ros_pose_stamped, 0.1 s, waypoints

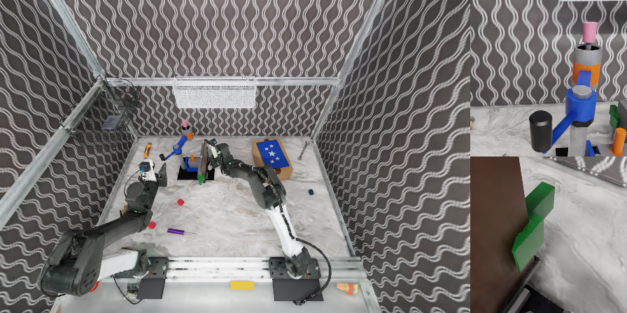R 543 53 63, 72 46 -52, 54 -84 0, 18. L 367 270 215, 100 -5 1, -5 -100 0, 47. Camera -105 -61 883, 62 0 -79, 0 -100 1
right_pose: {position: {x: 0.5431, y: 0.0530, z: 0.0626}, orientation: {x: -0.836, y: -0.247, z: -0.469, w: 0.138}}
right_gripper: {position: 0.0180}
left_pose: {position: {x: 0.3666, y: 0.2696, z: 0.2154}, orientation: {x: 0.704, y: -0.017, z: 0.709, w: 0.019}}
left_gripper: {position: 0.0468}

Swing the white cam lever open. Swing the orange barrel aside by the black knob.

right_pose: {position: {x: 0.5429, y: 0.0553, z: 0.0627}, orientation: {x: -0.839, y: -0.248, z: -0.465, w: 0.137}}
right_gripper: {position: 0.0123}
left_pose: {position: {x: 0.3677, y: 0.2733, z: 0.2116}, orientation: {x: 0.707, y: -0.014, z: 0.706, w: 0.014}}
left_gripper: {position: 0.0475}
